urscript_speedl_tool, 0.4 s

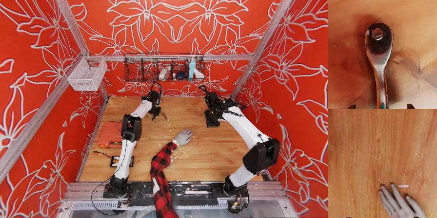R 282 695 473, 7 95 29, 5 29 -96, 56. L -70 858 673, 13 93 33, 94 0 -35, 46. Camera 882, 0 77 64, 100 0 0

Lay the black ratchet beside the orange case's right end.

speedl(in_tool([0.000, 0.000, 0.000, 0.00, 0.00, 0.00]), a=5) # right
rq_move(101) # right
speedl(in_tool([-0.004, 0.000, 0.022, 0.00, 0.00, 0.00]), a=5) # left
rq_move(127) # left
